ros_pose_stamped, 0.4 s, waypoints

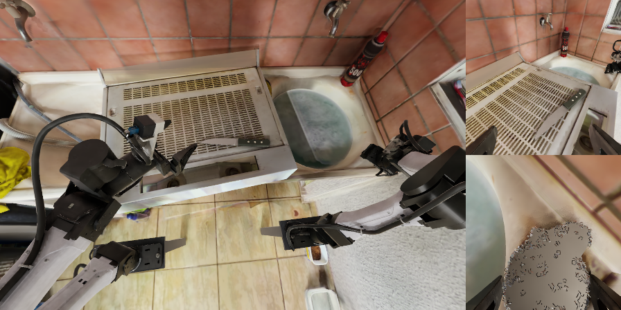R 249 -640 14, 38 -37 -85, -71 -70 -1, 81. L 278 93 300, 62 -76 -19, -77 -64 1, 91. Camera 47 9 722, 36 -9 -93, -12 -99 5
right_pose: {position: {x: 0.2493, y: -0.6401, z: 0.0136}, orientation: {x: 0.888, y: -0.371, z: 0.254, w: 0.101}}
right_gripper: {position: 0.0806}
left_pose: {position: {x: 0.2779, y: 0.0926, z: 0.2997}, orientation: {x: 0.699, y: -0.326, z: 0.574, w: 0.274}}
left_gripper: {position: 0.0909}

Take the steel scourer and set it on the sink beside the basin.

right_pose: {position: {x: 0.2426, y: -0.6196, z: 0.0950}, orientation: {x: 0.882, y: -0.370, z: 0.272, w: 0.107}}
right_gripper: {position: 0.0813}
left_pose: {position: {x: 0.2777, y: 0.0927, z: 0.2998}, orientation: {x: 0.700, y: -0.326, z: 0.572, w: 0.275}}
left_gripper: {position: 0.0915}
